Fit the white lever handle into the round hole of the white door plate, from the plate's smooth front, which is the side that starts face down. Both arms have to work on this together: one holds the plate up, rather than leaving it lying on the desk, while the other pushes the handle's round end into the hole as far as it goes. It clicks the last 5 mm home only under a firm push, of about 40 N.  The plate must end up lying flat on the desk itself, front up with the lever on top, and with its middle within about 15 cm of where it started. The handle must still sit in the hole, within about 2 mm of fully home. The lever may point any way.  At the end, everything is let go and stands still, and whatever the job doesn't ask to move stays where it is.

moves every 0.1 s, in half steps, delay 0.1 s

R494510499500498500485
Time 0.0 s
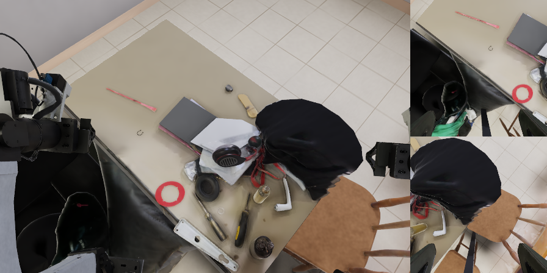C563 R604639308504588547600499493092 L428637321504588548600500492093

R486522500500498500485
R467548499500496500478
R448562494502492500484
R433582487502492500478
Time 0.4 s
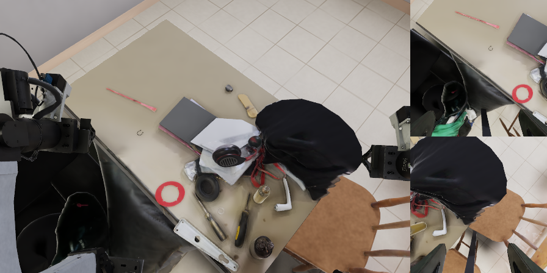C563 R601647309502590544600500496066 L428637321504588548600500492093

R427596488502492498485
R425606486498494498480
R427610488498496498486
R431608489498498500494
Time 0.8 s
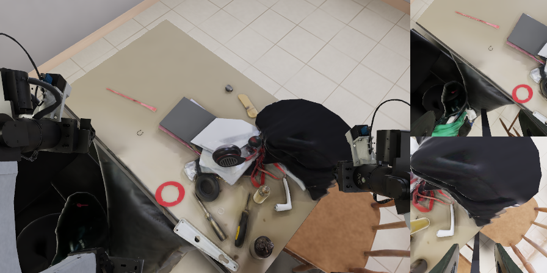C563 R587666308498590543600500506038 L428637321504588548600500492093

R433606489500498500500
R440592490500500500500
R446582491500500500500
R459566497500502498500
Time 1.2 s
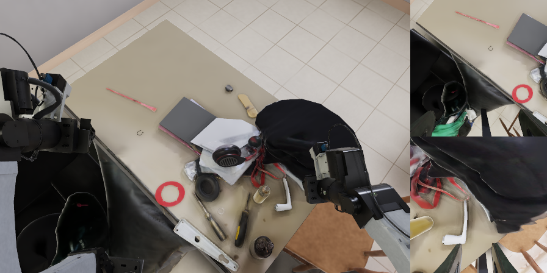C563 R574685306494591541599501512034 L428637321504588548600500492093

R467560495498502498500
R479542497
R486526500
R494510503
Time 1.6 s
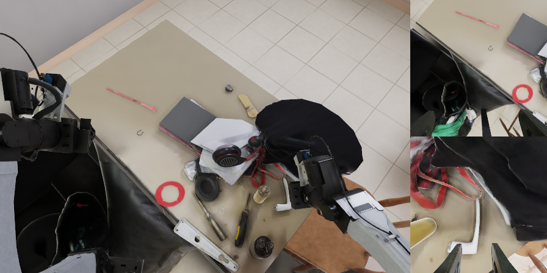C563 R568694305494592540599501513034 L428637321504588548600500492093

R499502504
R501498504
R499498504
R499498504
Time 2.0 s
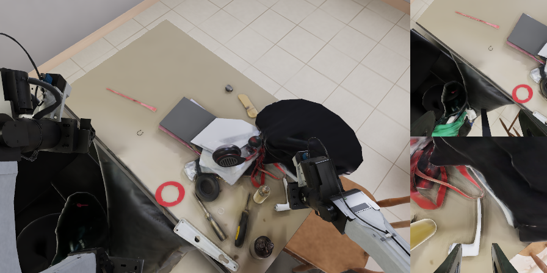C563 R568695305494592539599501512034 L428637321504588548600500492093

R499498504
hold
hold
hold
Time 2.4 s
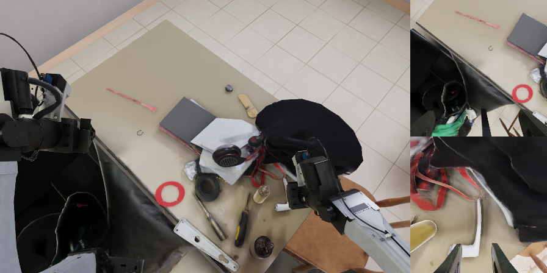C563 R568695305495591540599501512034 L428637321504588548600500492093

hold
R499526516
R497546529
R499546518
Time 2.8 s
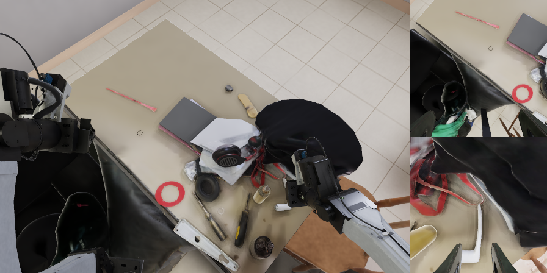C563 R567697308495590543599501511034 L428637321504588548600500492093

R502544512
R501534518
R501536518
R506530509
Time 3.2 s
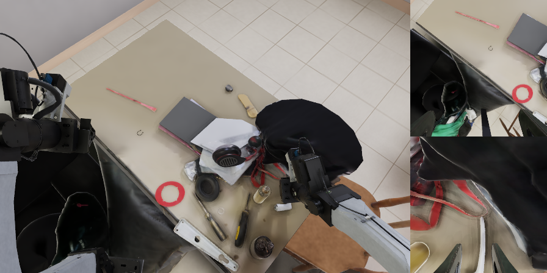C563 R566704311495591542599500511034 L428637321504588548600500492093

R506524509
R506520511
R508518509
R508518509
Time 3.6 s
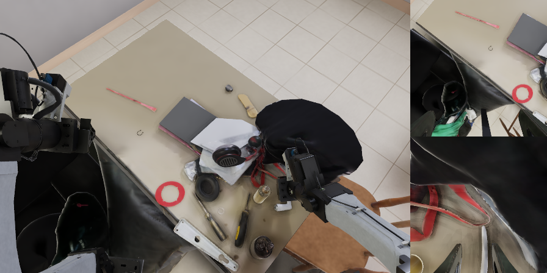C563 R565708313495591541599500511034 L428637321504588548600500492093

R507512507
R507514505
R507514507
R507512507
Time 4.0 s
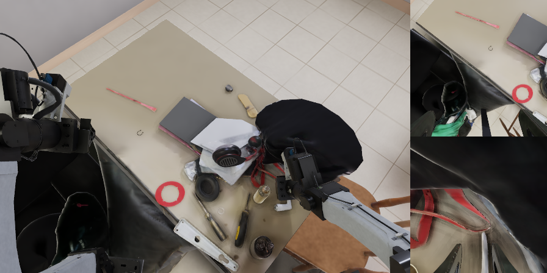C563 R565710314495591542599500511034 L428637321504588548600500492093

R509512503
R510510498
R510510498
R510508498
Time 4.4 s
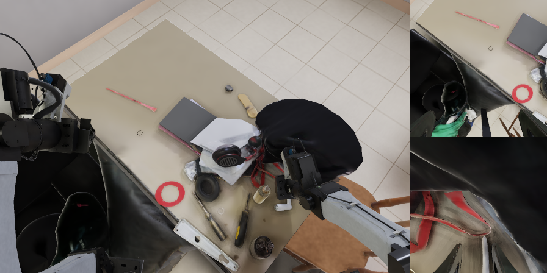C563 R565710315495590542599500511034 L428637321504588548600500492093

R510508498
R508508497
R506508497
R504508497
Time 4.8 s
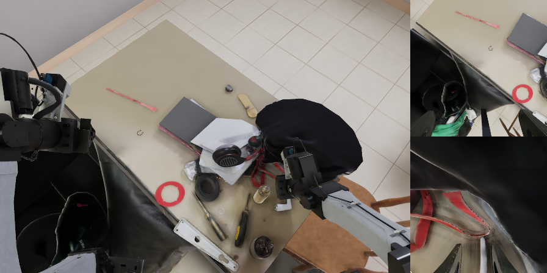C563 R565711315495591542599500513034 L428637321504588548600500492093

R504508497
R504506497
R503506495
R503506495
R503506495
R503506495
R503506495
R503506495
R504506497
R505508493
R504510489
R504510489496504501466
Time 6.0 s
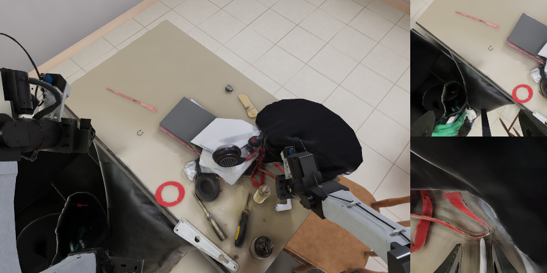C563 R566711316494591542599500514034 L428637321504588548600500492093

R504510489496504501466
R504510489496504501489
R504510489496504501495
R504510489496504501495
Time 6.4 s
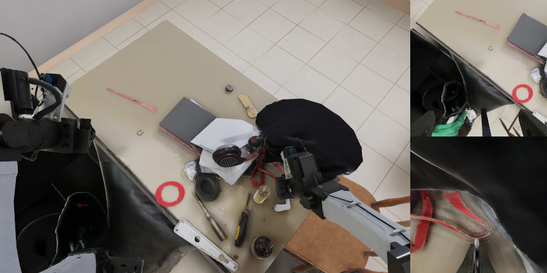C563 R565711316494590542599500514006 L428637321504588548600500492093

R504510489496504501495
R504496487496504501495 L508502497500502498500
R506482485496504501495 L513504494499504496500
R505442479 L532508485500508490500
R505402479 L551510475501514484500
R493350493511500502495 L574508468504520477500
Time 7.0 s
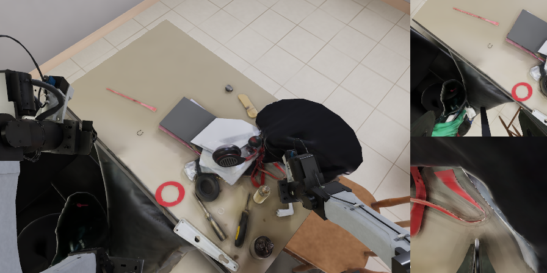C563 R568710309497594533599498513006 L430639320506589546600498490093

R477300522526496508495 L585504464507522470500
R459296511531474505495 L593504462507522468493
R446316493530452499495 L595506462505522467493
R429360473527426493495 L595506460502522465489
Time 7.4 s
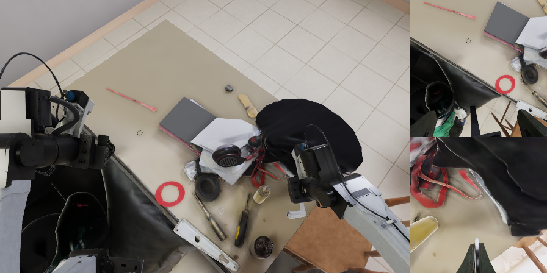C563 R567688306497594533598497517006 L442643314521587544597488479088

R421392466529410489495 L593506460500520465492
R416418459526400486495 L592506458498522464489
R413430453526394484495 L592508458496522464493
R413434453528392487495 L592508456494522466489
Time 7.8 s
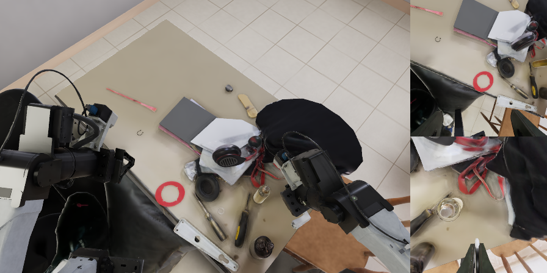C563 R557677299489593535582488556006 L455646309538584539591474468074

R413436451529392489495 L592506456493522467492
R412436448531390489495 L590506455491522467489
R412440446531390491495 L588506453489522467493
R414442443531390493495 L587508451485522468489
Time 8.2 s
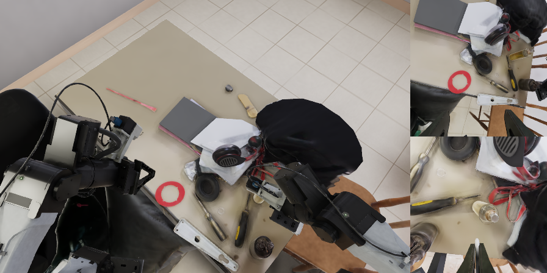C563 R545675291479592533540477589006 L469650303553579530582461457060

R414442443532390495495 L585506452485522468492
R410442444534390496495 L585506452481524471489
R410446444534390498495 L585506448481524473493
R408454444534390498495 L585508450479526473489
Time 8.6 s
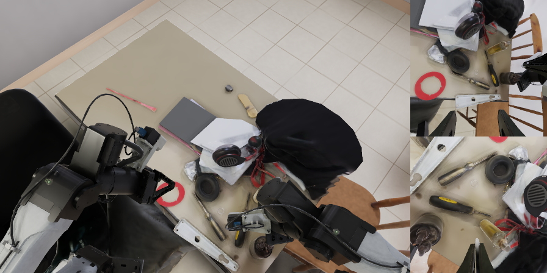C563 R534673282470591528487466593006 L483653297566573518570449450046

R409458442534390498495 L583514450474526476492
R409462440535390500495 L581516450472526478500
R411460440535392502495 L579514451472526480500
R418460443533400505495 L571510452475524482500
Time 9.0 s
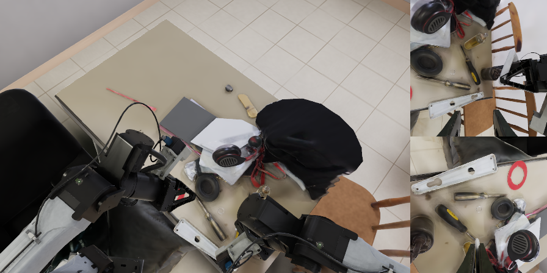C563 R522673275462590521440458568006 L496656291575566502557437447037

R422460446532408507495 L564508455475522484500
R434460454526422508495 L552506461477518485500
R443460459522432509495 L543504467482516487500
R454458467516448512495 L530502473484512490500
